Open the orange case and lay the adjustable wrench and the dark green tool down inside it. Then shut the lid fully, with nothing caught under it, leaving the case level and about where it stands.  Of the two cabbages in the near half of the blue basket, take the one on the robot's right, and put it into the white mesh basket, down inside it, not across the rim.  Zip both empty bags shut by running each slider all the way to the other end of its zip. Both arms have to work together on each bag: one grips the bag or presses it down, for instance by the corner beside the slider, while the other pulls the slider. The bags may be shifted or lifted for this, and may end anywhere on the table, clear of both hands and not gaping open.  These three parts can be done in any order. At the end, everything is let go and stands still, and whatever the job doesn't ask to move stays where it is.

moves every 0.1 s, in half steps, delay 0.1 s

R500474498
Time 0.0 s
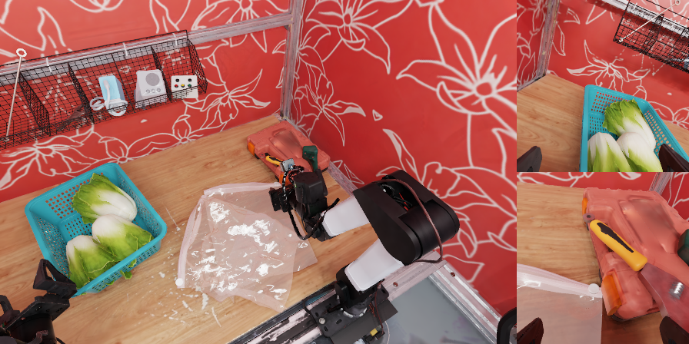C549 R522674390475544586593487533094 L388636304440502580574463557095

R501450496
R501418504
R501398514
R503432519487488493492
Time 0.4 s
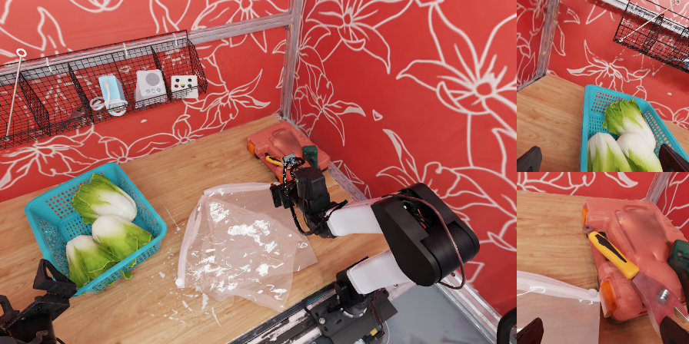C549 R522662391475541588594487533094 L388636304440502580574463557095

R506474513472478485492
R510508514459470478488
R502520509456462475492
R498528512455458477489
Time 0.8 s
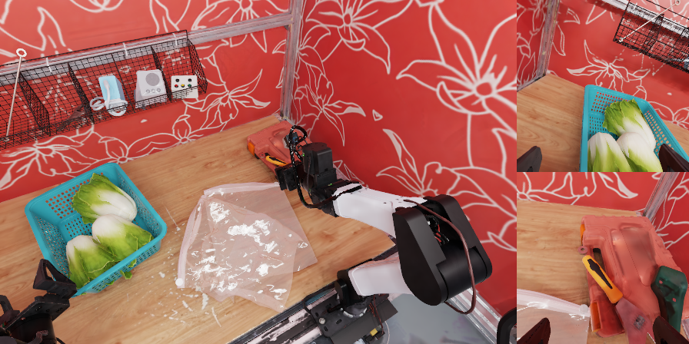C549 R524656396471552580589485542079 L388636304440502580574463557095

R496530511455456477492
R496528511457456480489
R496524511457456480492
R498520512459456482489
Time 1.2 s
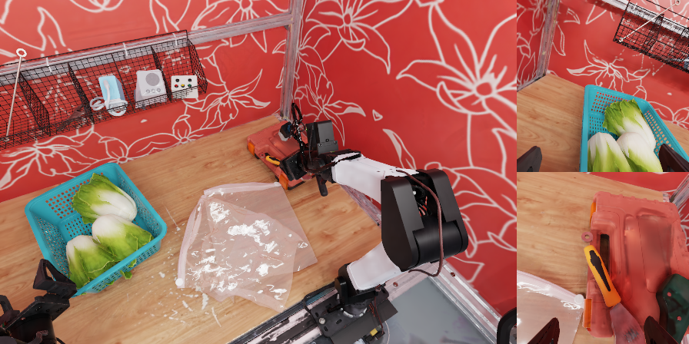C549 R524659402465570563579486560065 L388636304440502580574463557095

R500520510459456482492
R501520494468468488500
R500518488469470490492
R501516486469472490492
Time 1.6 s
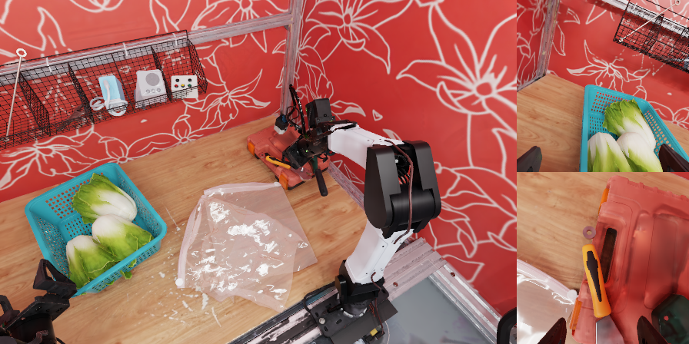C549 R525661406463581546567489573054 L388636304440502580574463557095

R502510500471474491500
R503510496477480494500
R504512489478482496493
R502510488476482496493
